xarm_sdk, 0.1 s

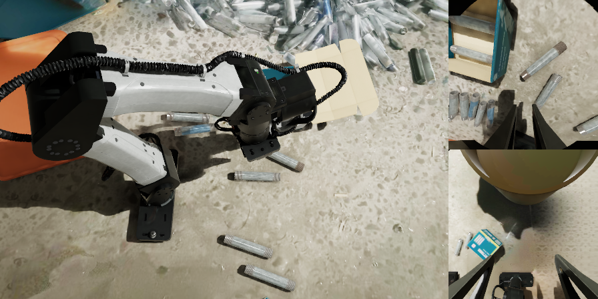R 277 -273 307, 44 0 -90, 1 -100 0, 94. L 200 323 80, 10 16 -98, 39 -92 -11, 24. Camera 145 1 750, -1 42 -91, 100 3 0
right.set_servo_cartesian([277.4, -273.2, 307.3, 179.8, -26.0, 0.8])
right.set_gripper_position(850)
left.set_servo_cartesian([200.2, 322.7, 80.3, -173.9, -8.7, 21.9])
left.set_gripper_position(219)

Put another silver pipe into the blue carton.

right.set_servo_cartesian([277.4, -273.0, 307.4, 179.8, -26.0, 0.8])
left.set_servo_cartesian([212.8, 292.9, 75.8, -178.7, -12.2, 8.0])
left.set_gripper_position(213)
